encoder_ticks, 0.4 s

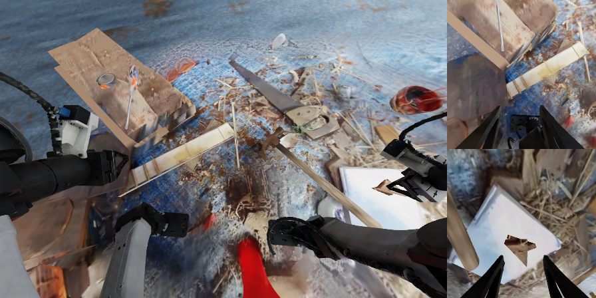R joints -59 91 70 -64 -4 -99, 163 -480 107, 11 -5 -99, 64 -76 11, 60. L joints 38 45 61 -81 16 31, 151 286 215, 50 3 -86, 5 -100 -1, 59. Camera 56 1 554, 37 5 -93, 6 -100 -3
1375,3080,2847,1321,2001,918,60,2475,2556,2745,1131,2233,2399,59

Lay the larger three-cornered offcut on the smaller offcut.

1375,3089,3104,1056,1999,914,61,2475,2556,2745,1131,2233,2399,60
